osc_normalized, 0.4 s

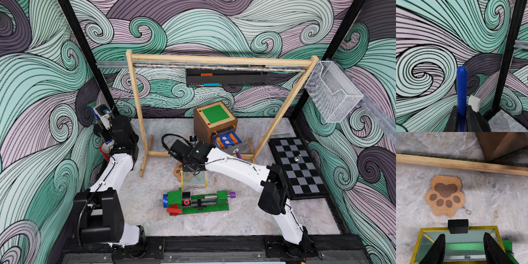R 303 80 162, 49 1 -87, 7 -100 3, 43. L 400 466 344, 56 83 1, 83 -56 0, 9. Camera -128 68 888, 65 0 -76, -1 -100 0

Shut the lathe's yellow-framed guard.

[0.027, -0.002, -0.049, 0.000, 0.000, 0.000, 0.04, 0.000, 0.000, 0.000, 0.000, 0.000, 0.000, 1.00]
